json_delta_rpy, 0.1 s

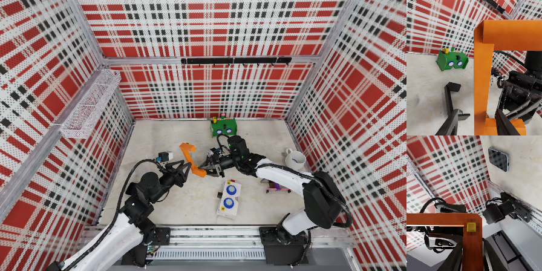R 219 59 231, -19 95 -26, -32 -31 -90, 21. L 231 130 264, 78 -61 -11, -51 -74 44, 45. Camera -122 51 885, 63 0 -77, 0 -100 0

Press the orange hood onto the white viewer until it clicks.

{"right": {"grip": 0.08}, "left": {"position": {"x": 2.3, "y": -1.9, "z": -0.7}, "rotation": {"roll": 0.2, "pitch": 0.1, "yaw": 0.0}}}
